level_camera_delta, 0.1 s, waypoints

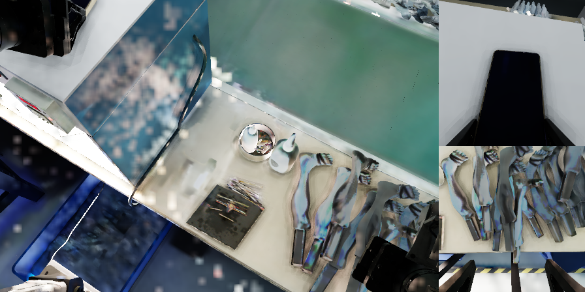R 260 550 40, 17 94 28, 86 0 -50, 79. L -224 351 356, 21 59 78, 96 0 -26, 74. Camera 756, 0 91 41, 100 0 0

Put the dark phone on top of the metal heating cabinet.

R500500500500499500501 L500505501498501500520
